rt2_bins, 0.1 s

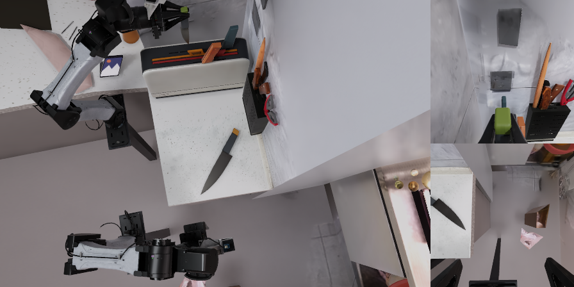R 268 -275 308, 45 1 -89, -1 -100 -1, 95. L 328 339 488, 100 -4 -7, -4 -100 0, 14. Camera 302 -201 1382, 4 19 -98, 98 -20 0

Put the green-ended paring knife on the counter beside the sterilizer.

0 128 128 128 128 128 128 0 128 128 127 127 129 128 255
